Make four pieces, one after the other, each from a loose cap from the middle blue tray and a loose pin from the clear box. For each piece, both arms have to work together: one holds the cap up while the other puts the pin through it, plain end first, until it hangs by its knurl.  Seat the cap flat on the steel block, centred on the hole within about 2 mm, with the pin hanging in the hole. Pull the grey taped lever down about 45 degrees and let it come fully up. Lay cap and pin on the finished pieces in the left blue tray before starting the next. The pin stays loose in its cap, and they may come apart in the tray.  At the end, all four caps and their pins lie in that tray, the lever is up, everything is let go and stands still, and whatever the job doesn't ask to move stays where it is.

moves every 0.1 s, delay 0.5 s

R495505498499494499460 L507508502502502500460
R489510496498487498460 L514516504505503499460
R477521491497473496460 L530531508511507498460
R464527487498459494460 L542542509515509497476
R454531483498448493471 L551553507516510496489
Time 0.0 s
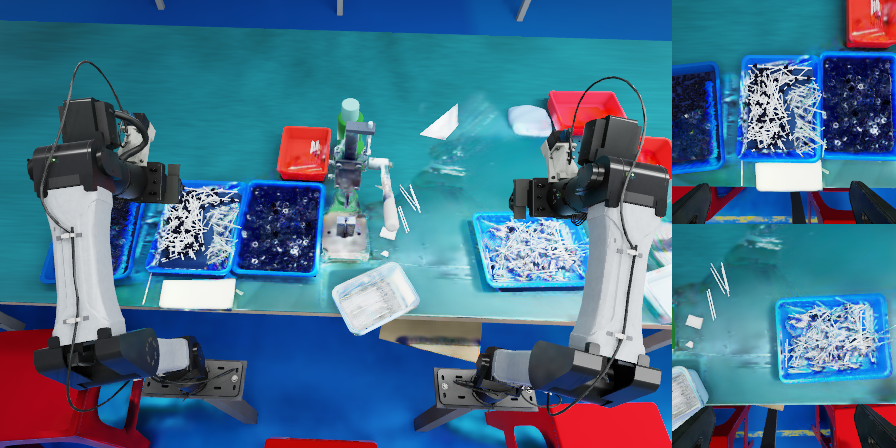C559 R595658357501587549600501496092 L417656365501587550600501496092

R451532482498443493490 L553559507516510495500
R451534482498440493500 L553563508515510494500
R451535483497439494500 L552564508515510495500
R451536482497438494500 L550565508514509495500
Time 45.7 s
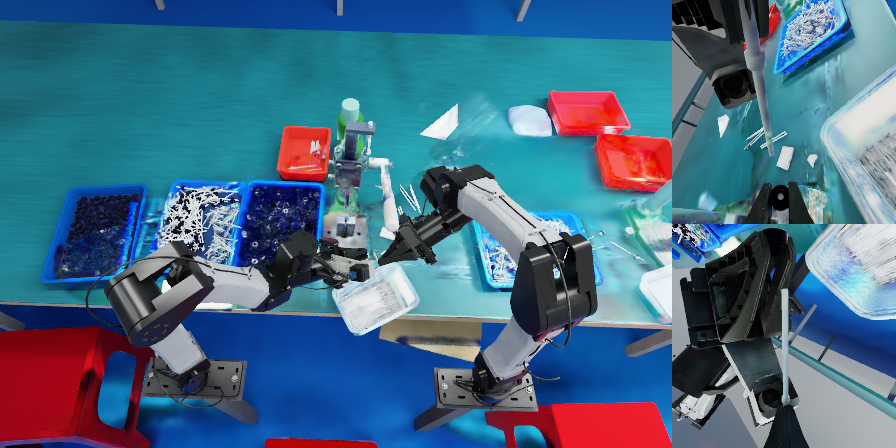C559 R523685339418545465557558441002 L519704356585533542509569428013

R501498499 L501493500
R501498499 L501493500
R500498499 L501494499
L501495499
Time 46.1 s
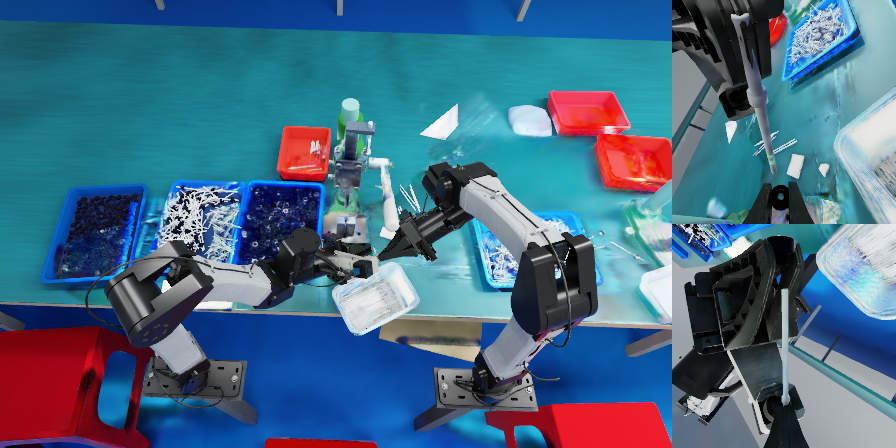C559 R523684340417544466555559441002 L521700357586529543511571430013

L500496499
hold
hold
hold
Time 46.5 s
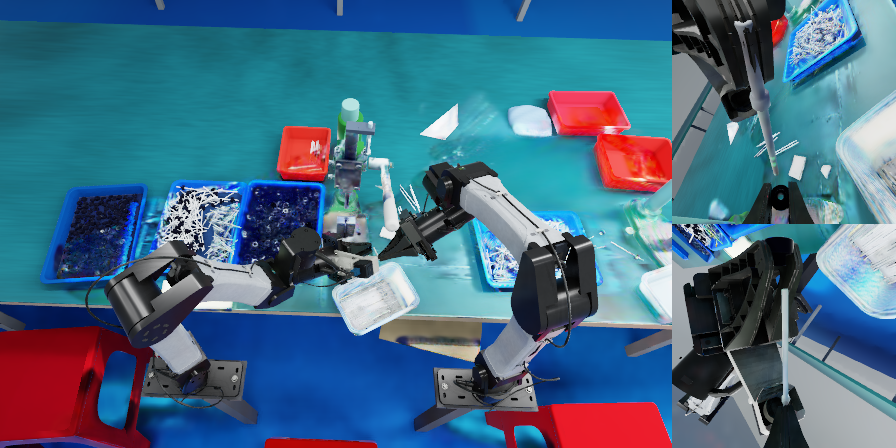C559 R523683340417544467555559441002 L521699357586528543511572431013

hold
hold
L503500500500500501508
L505499500
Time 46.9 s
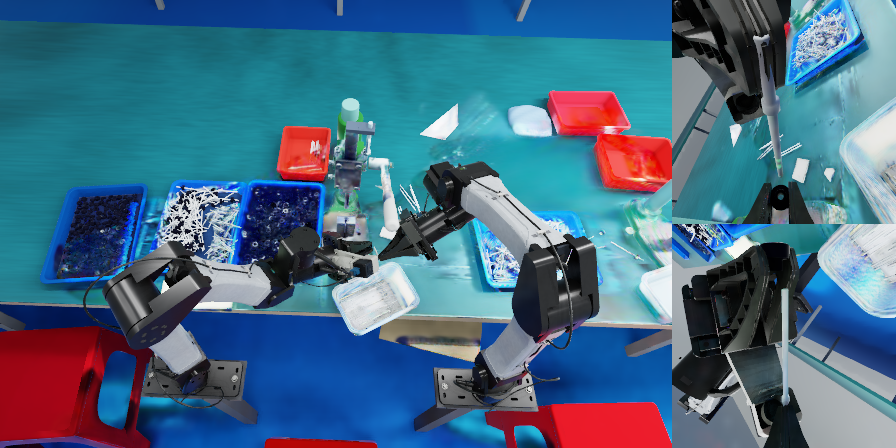C559 R523683340417544467555559441002 L521698357586527543511572432013

L505499501
L504501501
L503503500
L503504500
L501504501
L501504502
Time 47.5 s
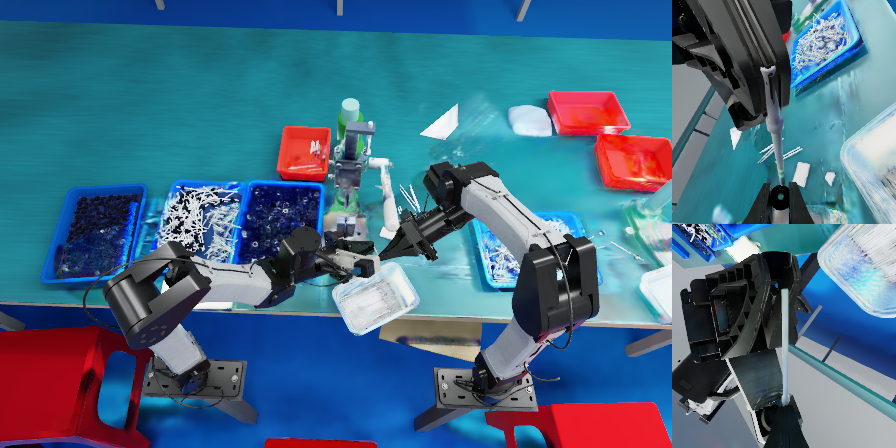C559 R523683340417544467555559441002 L522697356587526542511572432013

L501504502
L500504502
L500504501
L500504502
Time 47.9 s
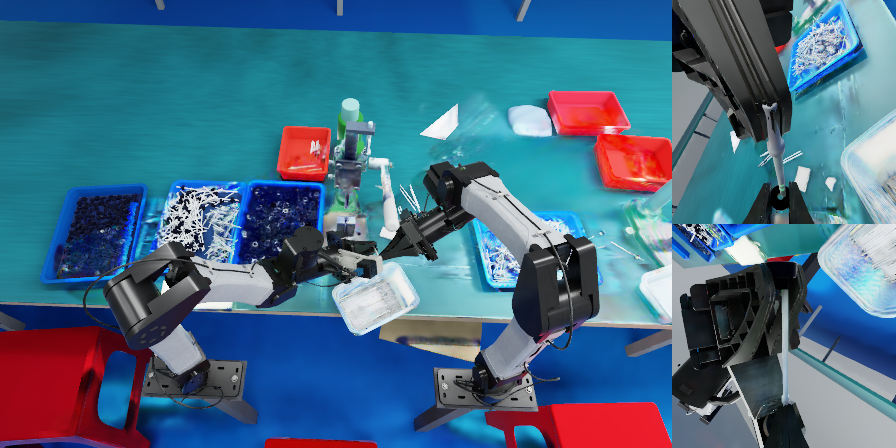C559 R523683340417544467555559441002 L523696356587526541511572432013

L500504502
L500504502
L499505501
L499505501
L499505500
L500505500
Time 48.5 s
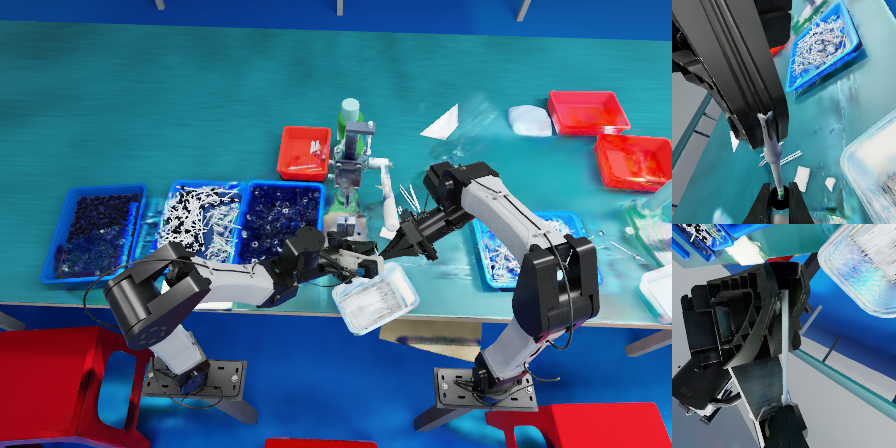C559 R523683340417544467555559441002 L524696356587526542511572432013

L500504500
L500503500
hold
hold
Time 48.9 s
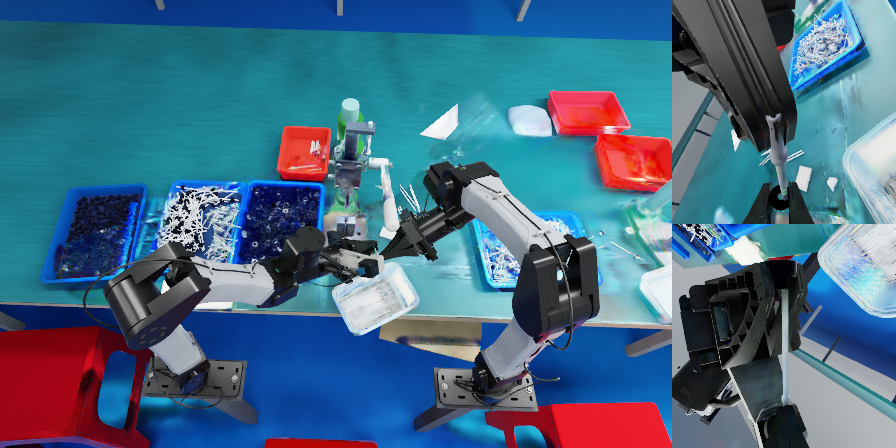C559 R523683340417544467555559441002 L524696356587526543511573432013

hold
L500500499
L500500498
L500499497
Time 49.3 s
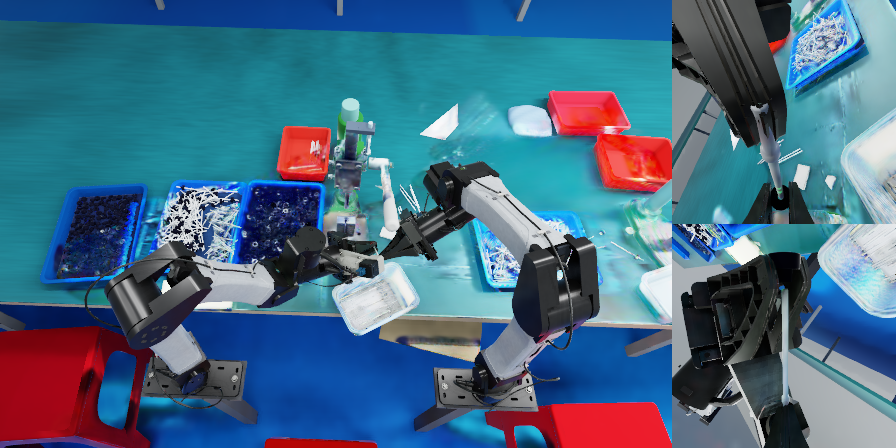C559 R523683340417544467555559441002 L524697356586527543511572432013

L500498497
L499497497
L498495498
L498493498
L497492498
L498491498
L498491498
L498491498
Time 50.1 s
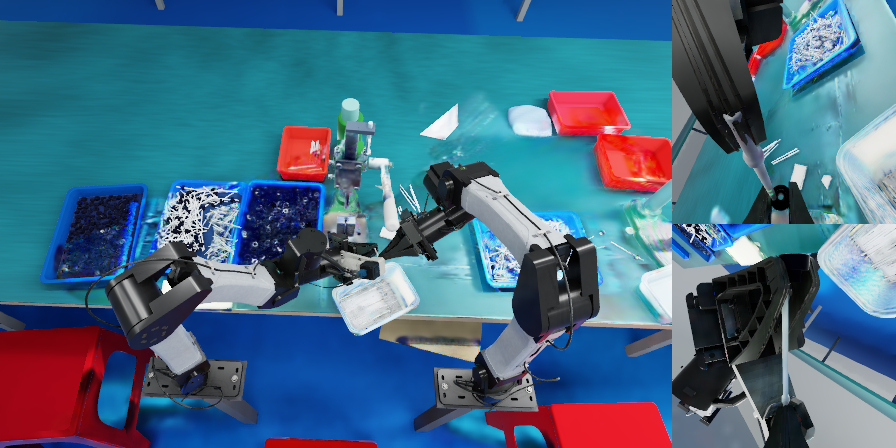C559 R523683340417544467555559441002 L524698355586529542510572431013

L498491498
L498491498
L498493498
L499497498
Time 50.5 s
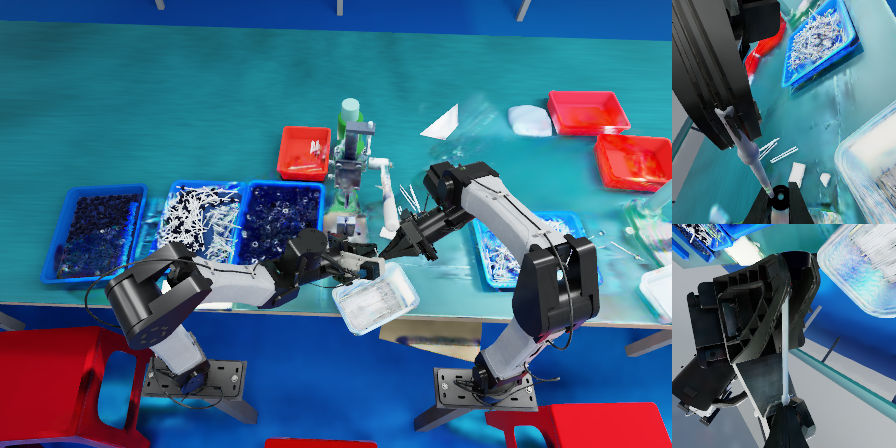C559 R523683340417545467555559441002 L524698355586529542509572431013

L499498498
hold
hold
hold
hold
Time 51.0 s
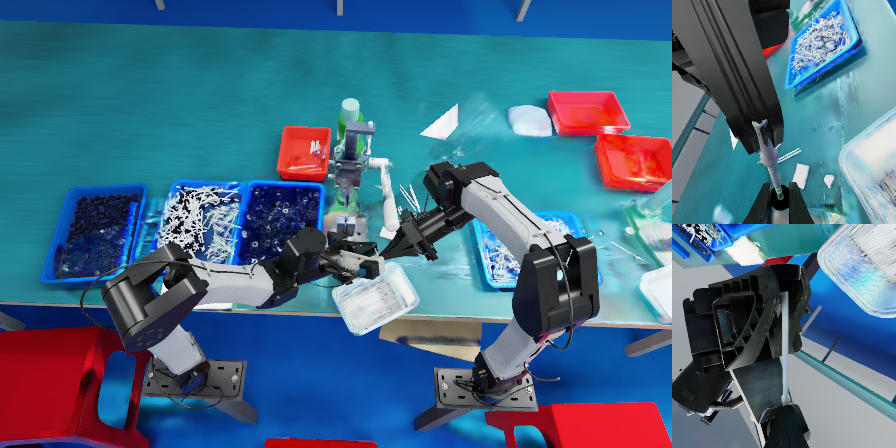C559 R523683340417544467555559441002 L524696355586528543510572432013

hold
hold
R500503502 L499501500499499500500
R500504504 L499501500498498500500
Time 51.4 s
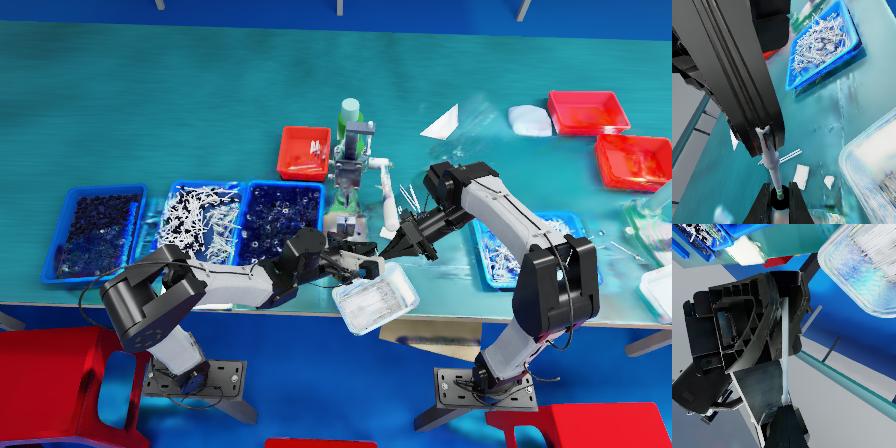C559 R523683340417544467555559441002 L523696355586528543511572432013

R500509507 L499502501497497501500
R499513511 L499502501496497503500
R499517515 L500502501497497503500
R500518518 L501498503498497501500
R501515517 L503496503500500498500
R501511516 L503495504501502496500
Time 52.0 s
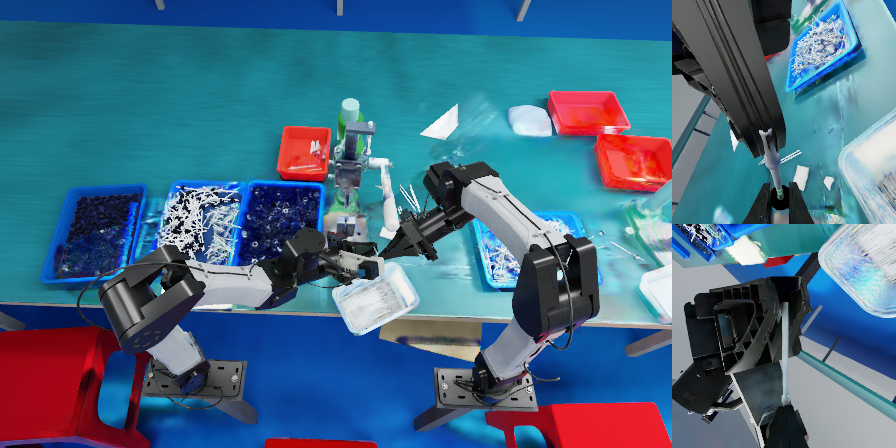C559 R523683340417544467555559441002 L523695354586528542511572431013

R502507512 L503495503503508490500
R501506508 L502499501503514486500
R500507504 L501505502502518485500
R500507503 L501506500501520485500
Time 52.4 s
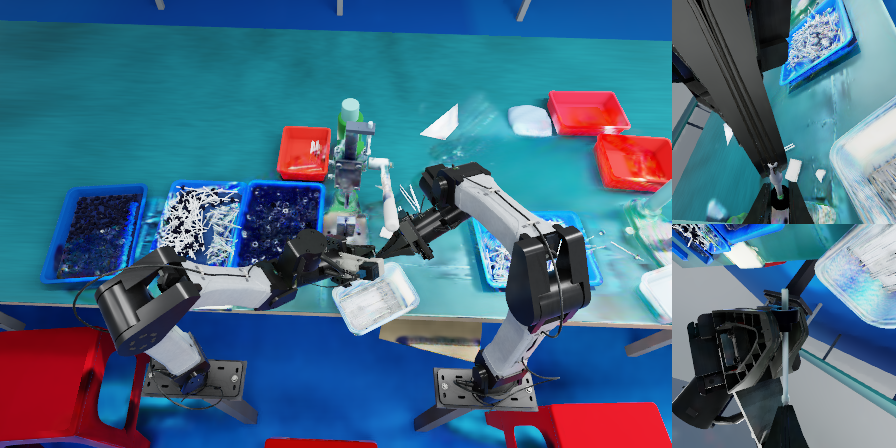C559 R522688343417543465555558440002 L523697354585531543510570429013

R500507502 L501506499500517489500
R500507502 L501506498499513493500
R500506501500499499515 L501504498499509497500
R501504501500499499515 L502503498499506498500
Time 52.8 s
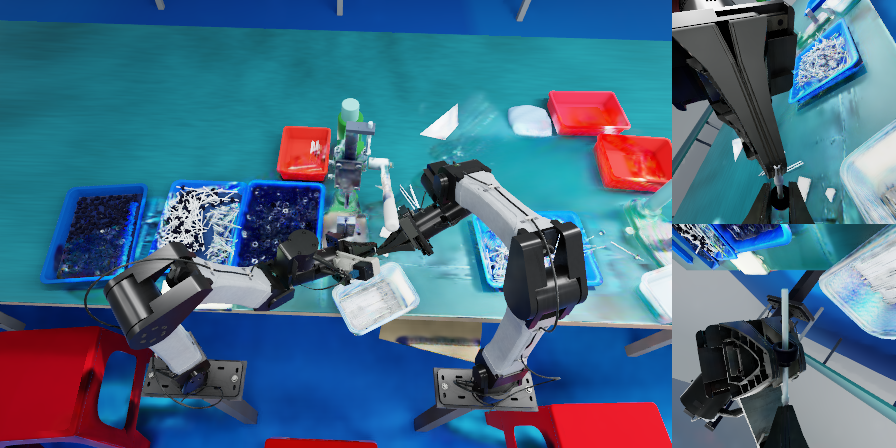C559 R523688346416543468554560441002 L523694354592515535515572432013

R501503501501499499510 L502502499499505499500
R499498501 L501505503
R499496501 L501507505
R499495500 L501506506
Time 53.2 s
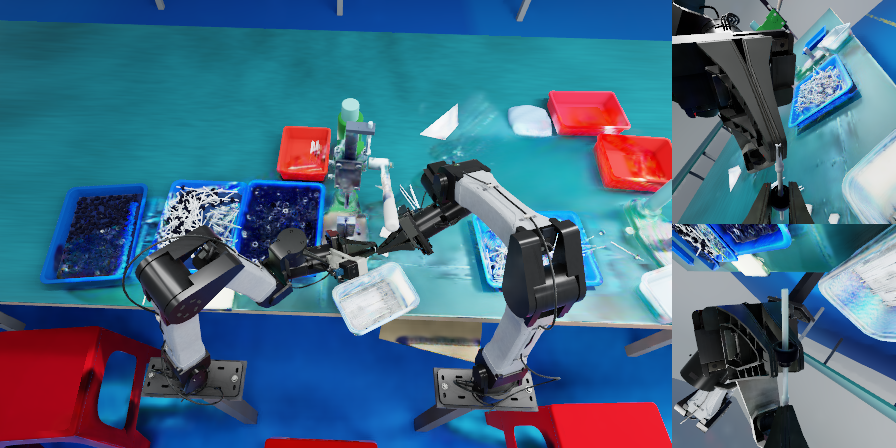C559 R523689346416543467554559440006 L523695354597504523514571431013

R501494501 L501502505
R503494503 L501499504
R511486504503501503500 L501499503
R519480505505502504500
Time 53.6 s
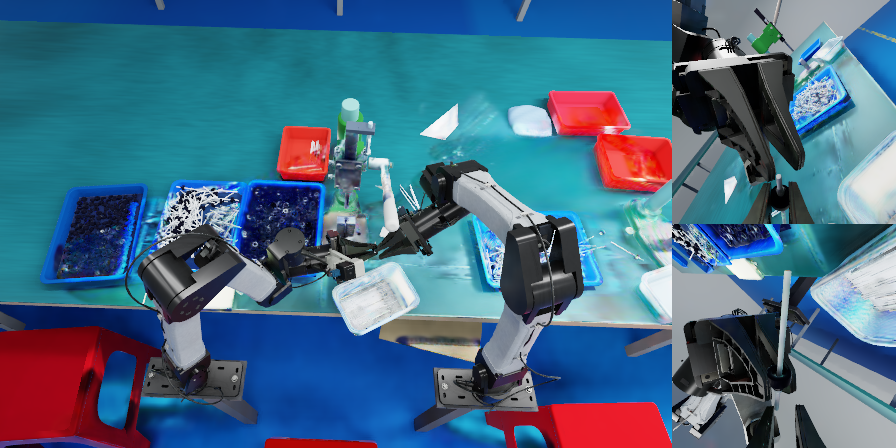C559 R523691347417545466556558441016 L523695353598503519512570430013

R528463501515507508500 L496502504495493498500
R532446494526510512500 L493502506491488496500
R531427482532513515540 L487506510482477493500
R527421474531514517540 L480514512474469491500
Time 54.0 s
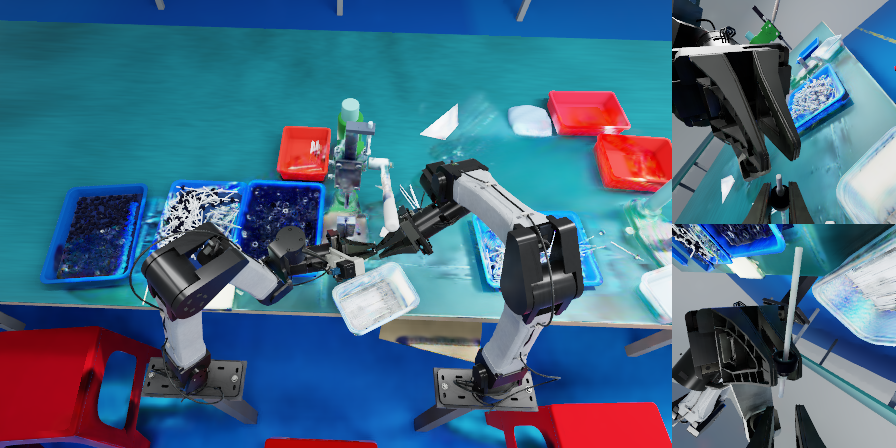C559 R524689346417545466556559441016 L524695354598503519511570430013

R514424475516513516519 L477515514470463488500
R502427479503512515500 L473512519468459486500
R489431488492510513500 L469508522468456485500
R482432490485510511500 L465505522468454484500
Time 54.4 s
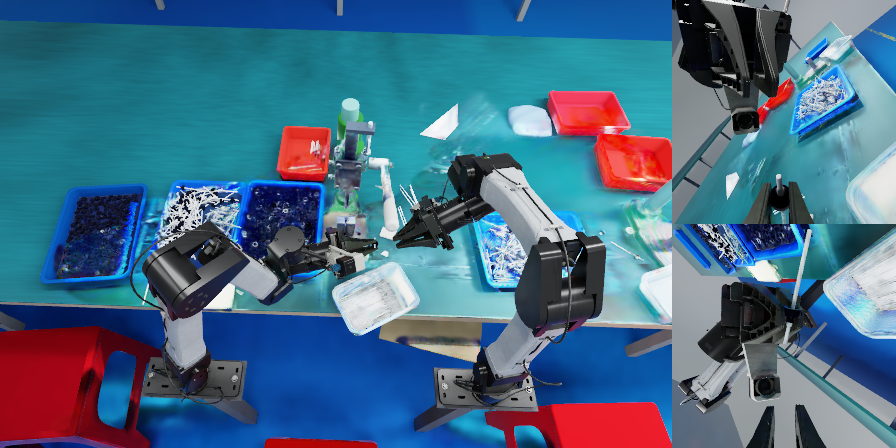C559 R534674346412544486546575453037 L522694357596500528521565427013

R479449489482507509500 L464501523472455483500
R480466488480505506500 L465498524475456481500
R488484491481504503500 L473494527484465482500
R494492494486503501500 L481492526491474484500
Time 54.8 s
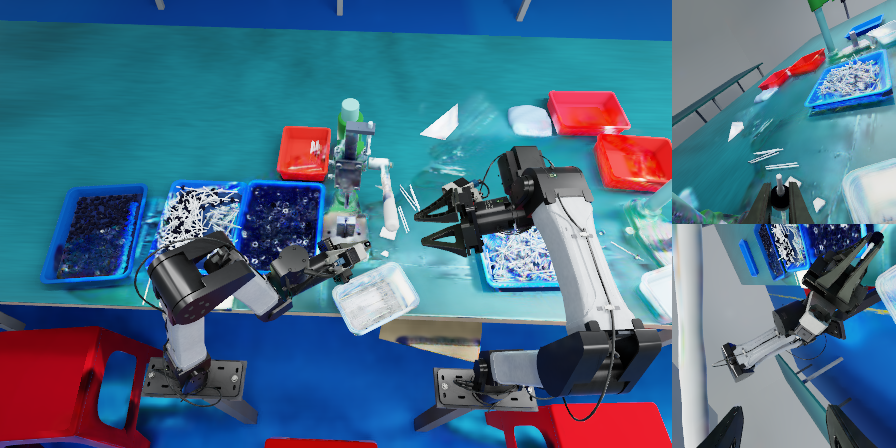C559 R537650341406534506530589465056 L518701360581509558551538423013

R499496496492503501500 L488494521496484489500
R499496496496502501500 L492502518498491495500
R500497495 L492505513499494498500
R500498495 L495502507500496500500
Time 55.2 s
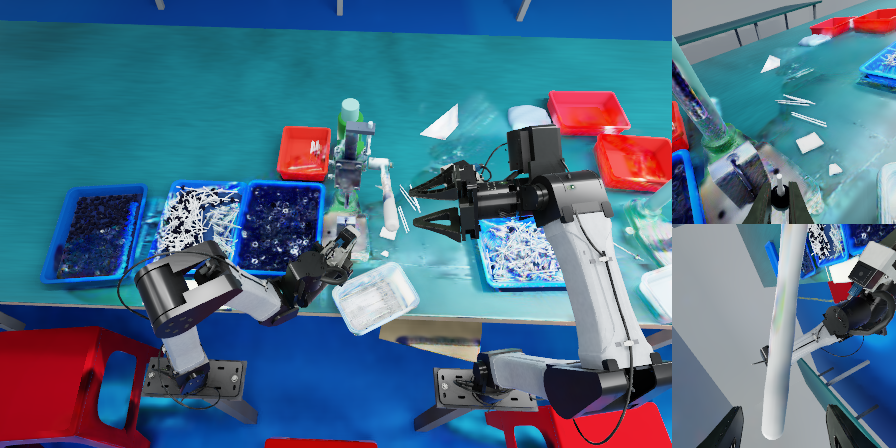C559 R530637340404527507522587456056 L510706368553525581581513443013

R500500496 L498497503
R500501498 L499496503
L498497502
R500502500 L497498502
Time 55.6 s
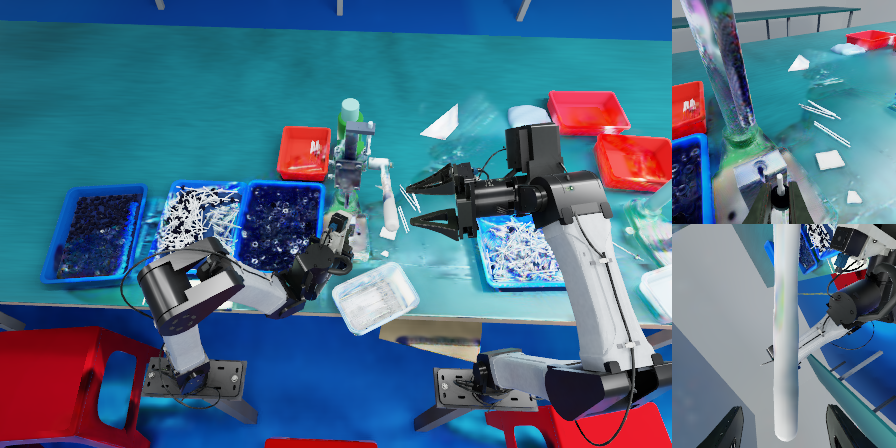C559 R530636340404527508520584450056 L508706373545525586588503453013

R500502501 L498498501
R500502501 L498498501
R499502500
R500502500
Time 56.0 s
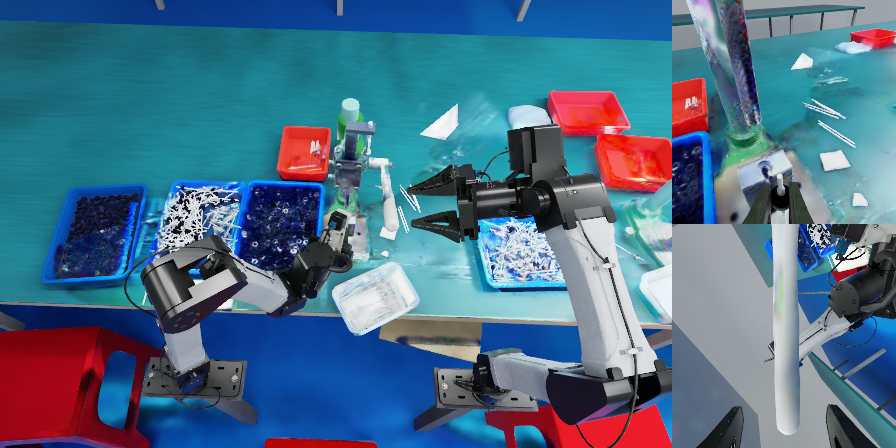C559 R530635339404527508519584449056 L508706374545524586588503453013

hold
hold
hold
R496501500 L501499502501501499490
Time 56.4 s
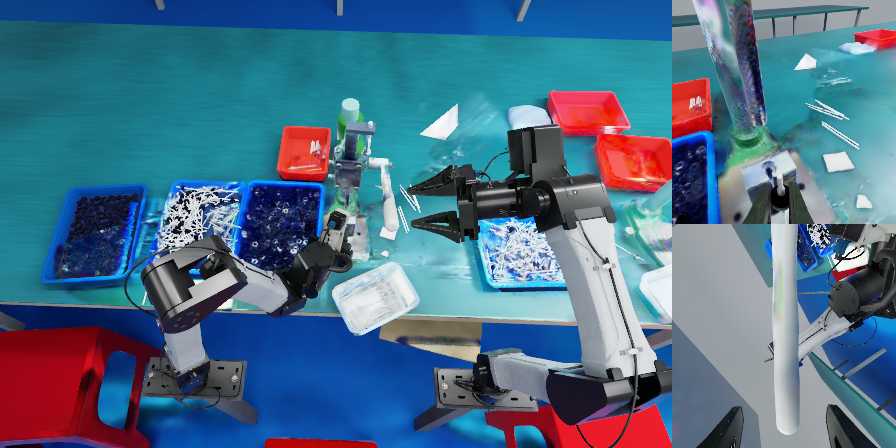C559 R530636339404527508519584449056 L507706374543524587589503455013

R491502500 L501498505
R481505500 L501500510502501500490
R474509500497501499500 L502502513502501500490
R470512500494502498500 L502505513
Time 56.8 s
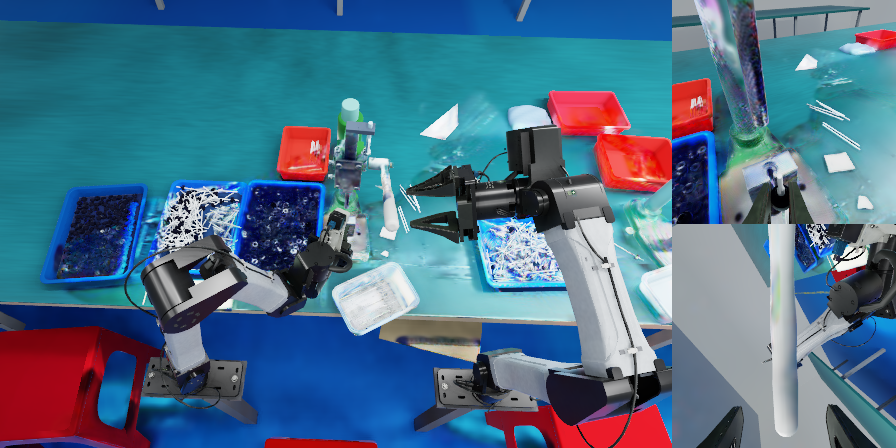C559 R530636339404527508519584449056 L507706374543524587589503455013

R470514502492503497500 L503506511500502502490
R477512504492505497500 L503507508500503502490
R483510506493505497500 L503508507500503502490
R491508507495505498500 L501509505500502502490
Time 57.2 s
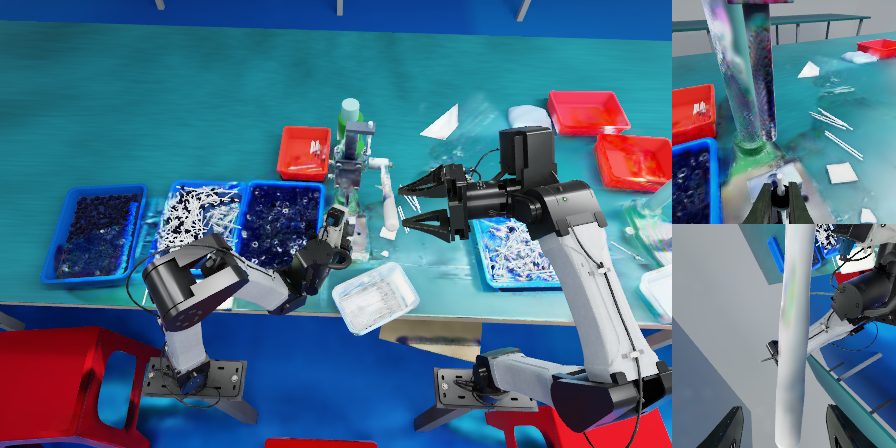C559 R524636339403525506520588456056 L507704378542520589590501457013

R495506506496504498500 L503510502500503502490
R498505505497503498500 L503508500500503502490
R498503504 L503507499499502502490
R499503504 L502505499499502502490
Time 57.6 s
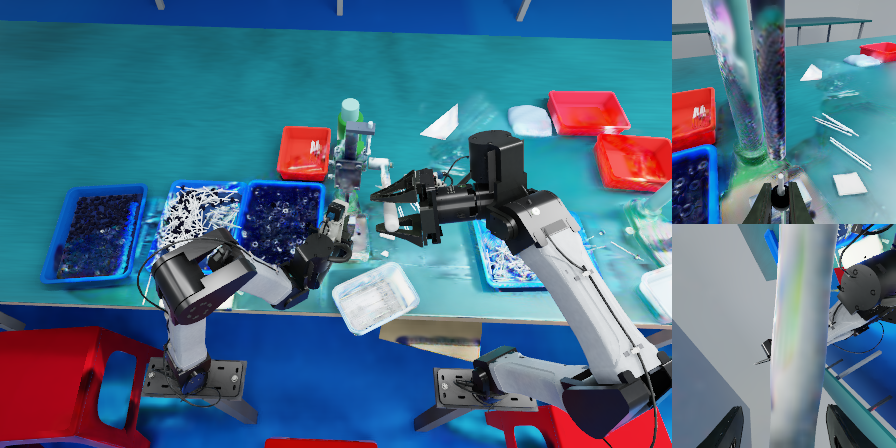C559 R515639338404526505520586453056 L507705381542519589590501457013

R499502503 L502504499499502502490
R499502503 L502504499499502502490
R499502503 L502504499499502502490
R499501502 L502504499
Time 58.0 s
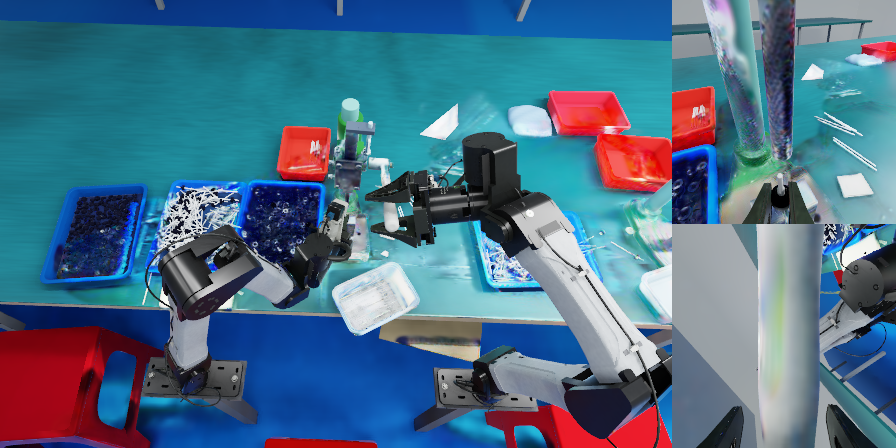C559 R514640339404527507520585451056 L507706382542519589590502457013

L501504499
L501503500
L500502500
hold
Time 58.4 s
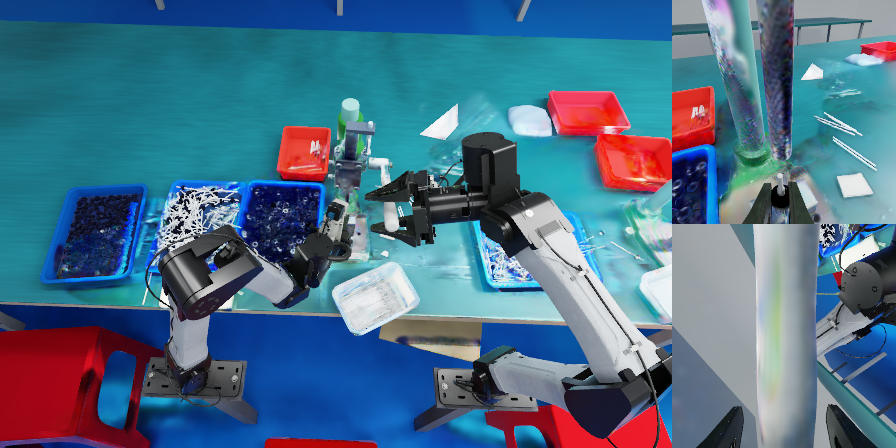C559 R514641339404527508520584450056 L508706382543519588590502456013

hold
hold
L499501500
hold
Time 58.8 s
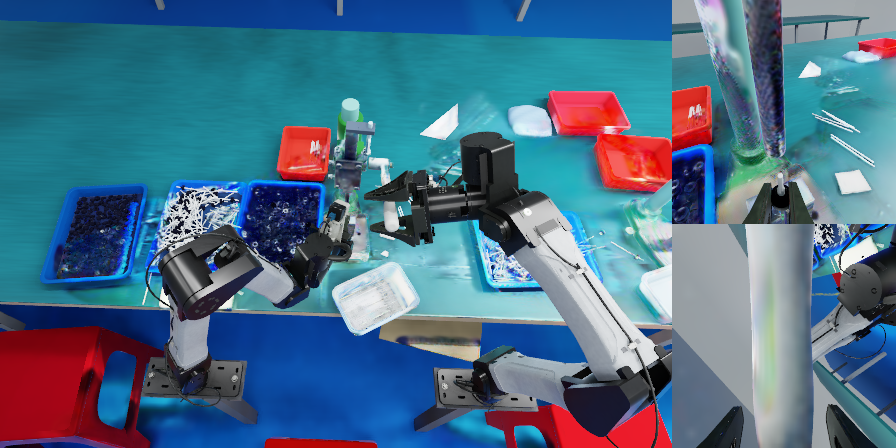C559 R514641340404528508520584449056 L508707382544520588589503455013

R500499500500500501462 L498502500
R500499500500500501462 L498504500
R500499500500500501482 L498505500
L499504499
L499502499
L499501499
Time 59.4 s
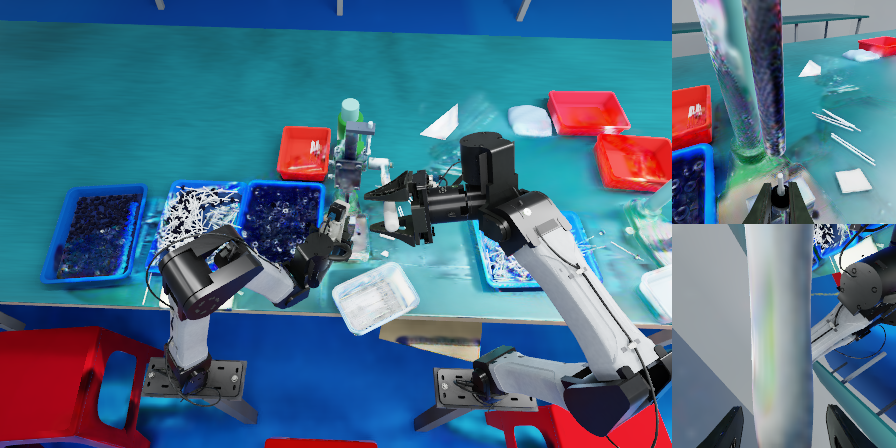C559 R514641340404528508520584449036 L508707382543520588589503455013

R500501499 L499501499501500500539
R500502498501499500500 L499502499501500500539
R500513494508499500500 L499502499500500500524
R500525490515499499500 L499502498
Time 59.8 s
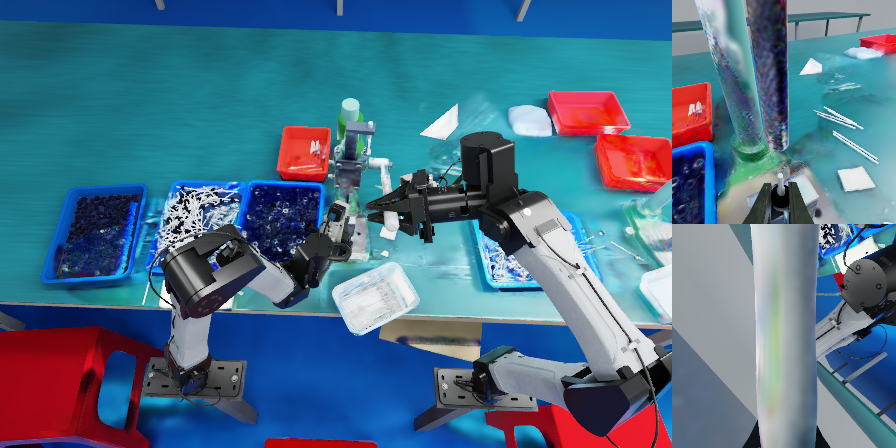C559 R514641340404528508520584449019 L508708382543521588589503455013

R501548485525500497500 L499501498
R501563484534500496500 L498501498
R501575490540501495500 L498501498
R502580497542501494500 L499501498
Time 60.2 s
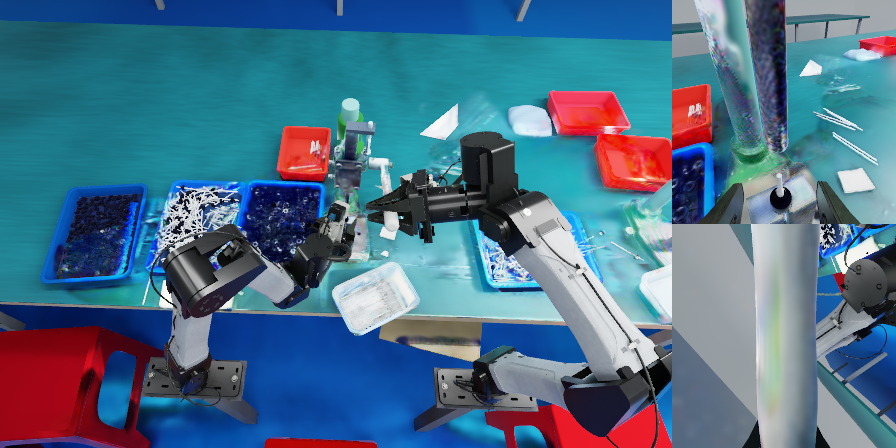C559 R513641340404526508519586452018 L508708382543520588589503455050

R503577505539502493500 L499501499
R504573510537502492500
R504555509526502492500
R504542507517502492500
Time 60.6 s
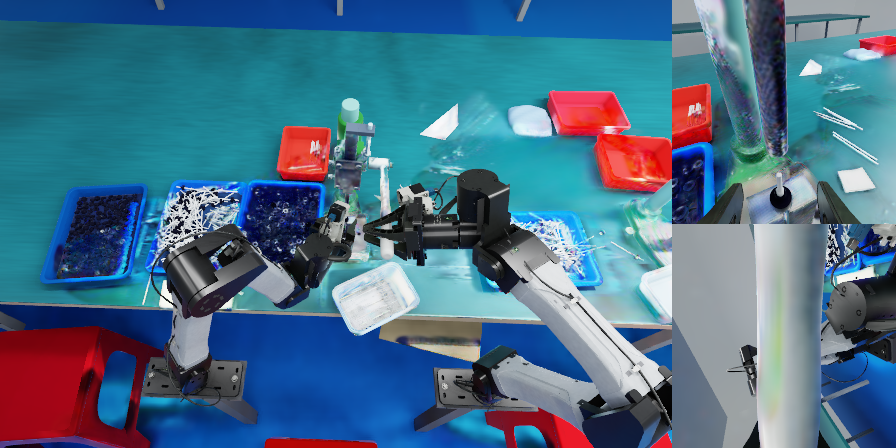C559 R513656335404521516518597483018 L508708382543520588589503455050

R503527505510502493500
R502521503505502494500
R502516502503501495500
R502515501502501496500
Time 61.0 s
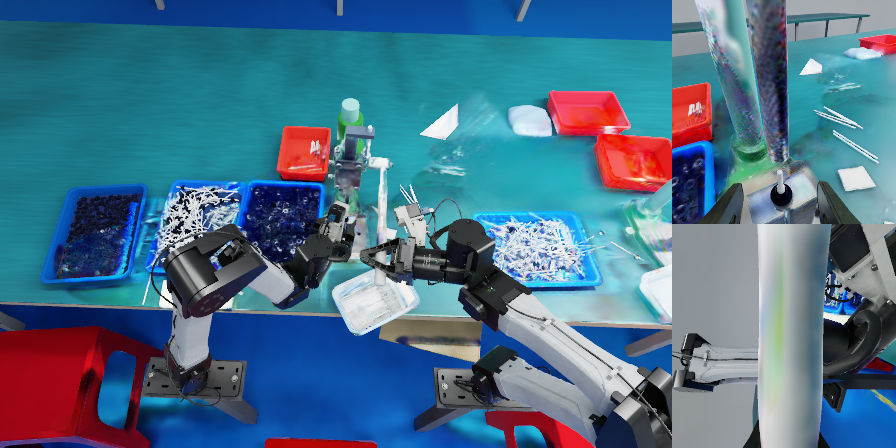C559 R513675337404516525521596520018 L508709382543521588589503455050

R502515501502501496500
R502515501502501496500
R501513500501500496500
R501509500
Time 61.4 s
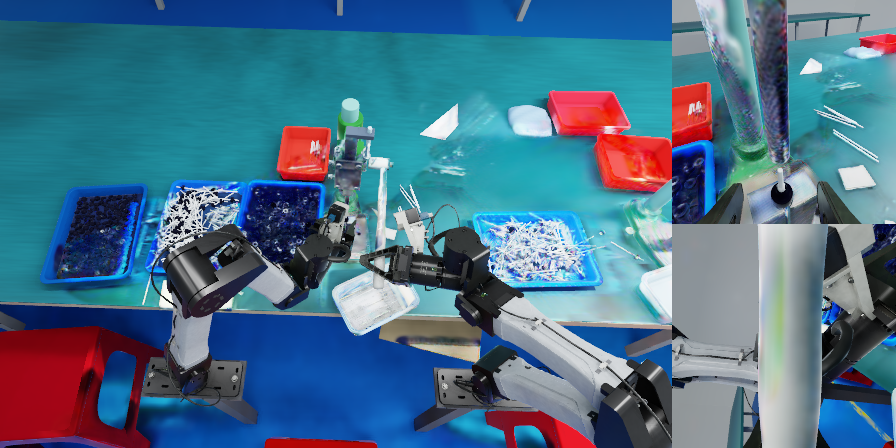C559 R513678338405516526523593527018 L508709382543521588589503455050

R501507500
R501505500
R501504500
R501504500
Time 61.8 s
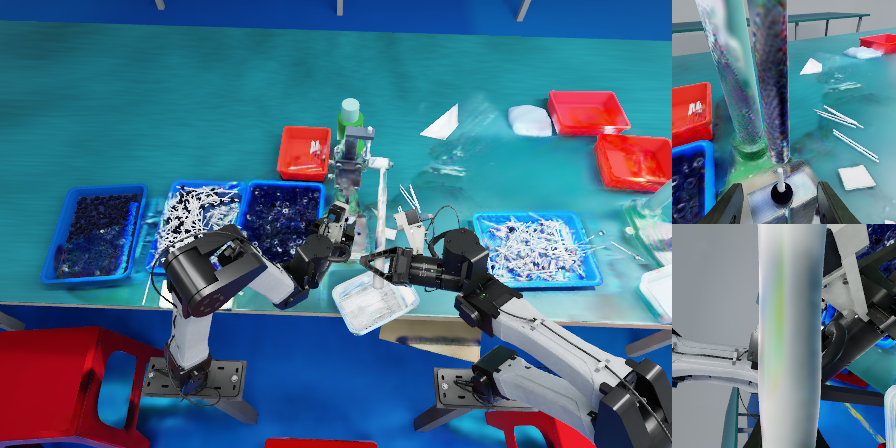C559 R513680338405518527526592530018 L508709382543521588589503455050

R500503500
R500502499
R500502499
hold
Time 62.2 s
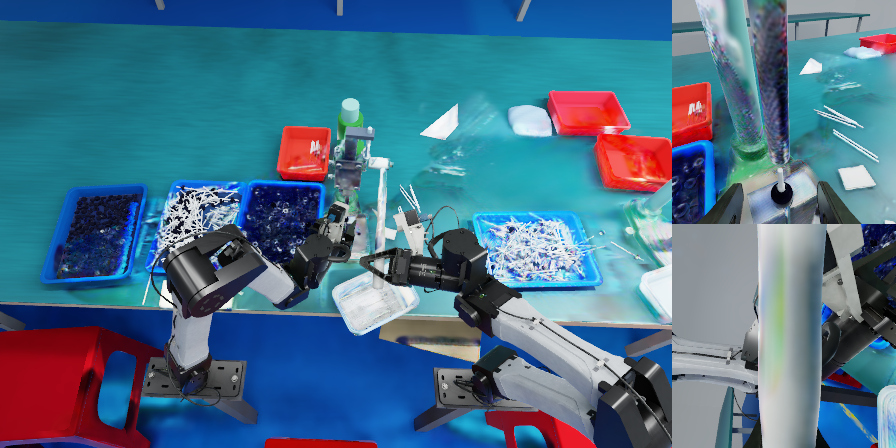C559 R514681338406519528527591530018 L508709382543521588589503455050

R500493498493501501500
R500484495488501501500
R500462492477501502500 L500500501500500500469
R499443490468501503500 L500500501500500500469
R498427495461501505500 L501501501500501500486
R498418501458502507500 L503502500
R498418511458503508500 L503502500
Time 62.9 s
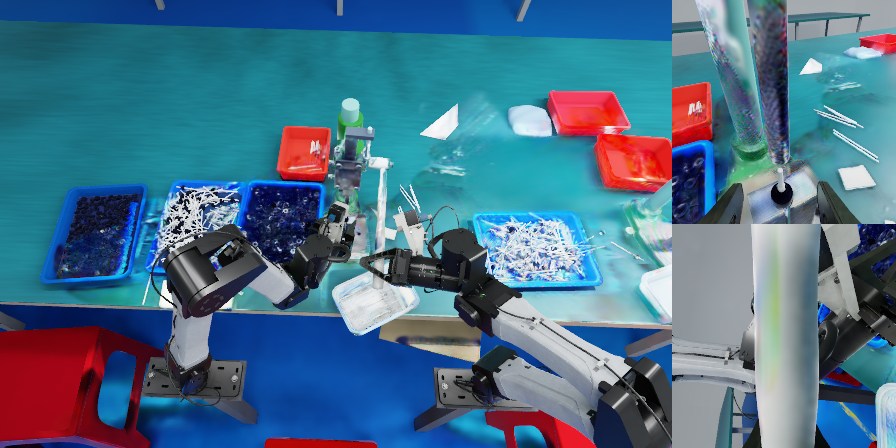C559 R514681338406521527528592527019 L508709382543521588589503455050

R499422517459503507500 L502502500
R499439519468504506540 L502502500500501501480
R499455519477504504540 L502502500500501501480
R504470510487502504520 L501502500499500500488
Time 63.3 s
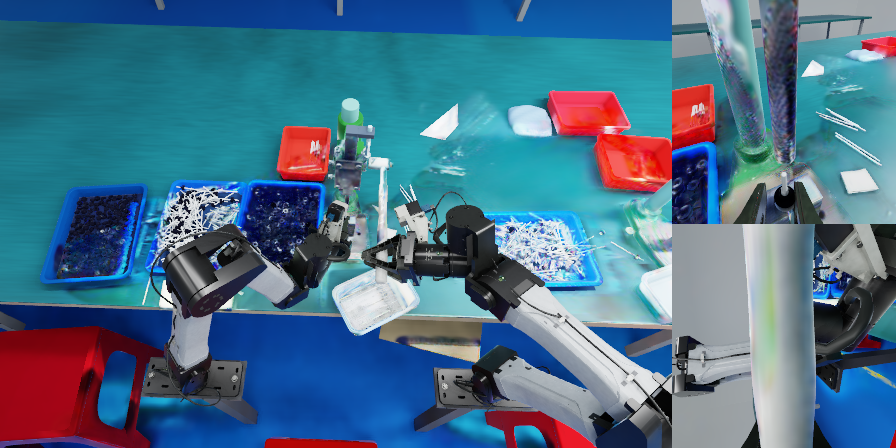C559 R514663333406529516528596491019 L507708382543520588590503456020

R509470503498501505500 L501502501500500500488
R523467500504500506500 L501502501500500500488
R536463499506500506500 L501502500
R543464499510498506500 L502499500
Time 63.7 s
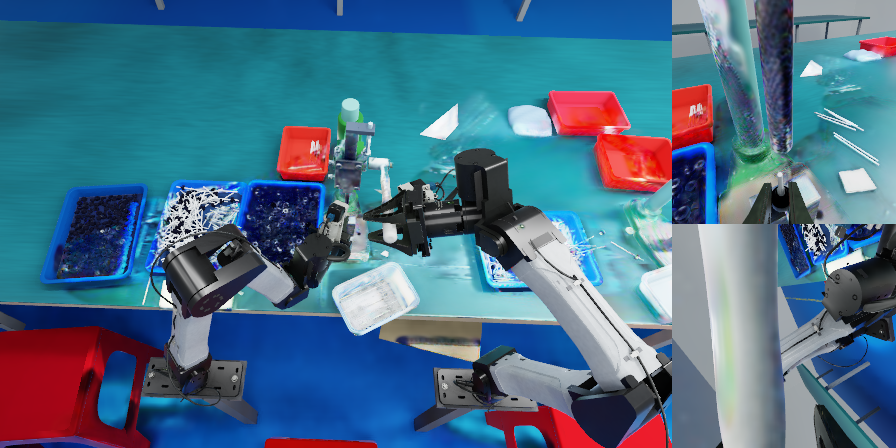C559 R513647339405531506524584451059 L508708382544520588589503455012

R541467498515496506500 L503497499
R529481500527492503500 L504495498
R518491502539489501500 L504493498
R511505503554484494500 L502493498
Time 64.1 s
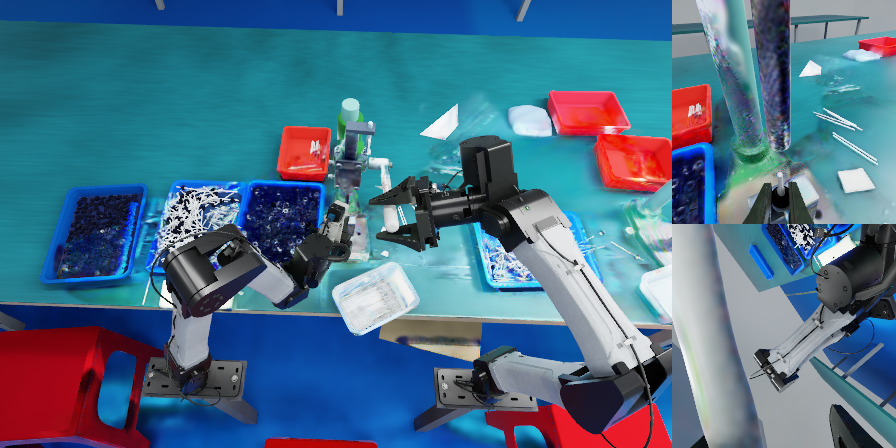C559 R520645340406533506522576439061 L508708382544520588589503455012

R509517504562481487500 L502492498
R510531504566477480500 L502492496
R512537504568475476500 L501492495
R514536505569470474460 L501491490
